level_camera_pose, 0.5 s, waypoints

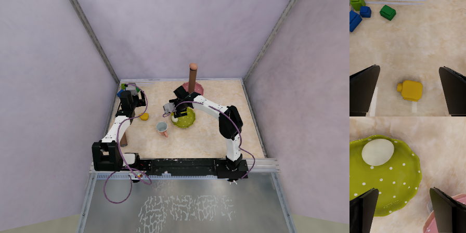R 0 845 531, -47 86 20, -29 -37 88, 74. L -278 756 569, -1 39 92, 100 0 1, 86. Camera 965, -3 87 49, 100 3 0
R500711383453586520471463588074 L431689392499539592600500501086

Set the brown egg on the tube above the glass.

R495716374463593493439481577074 L431694391501545589600500499086
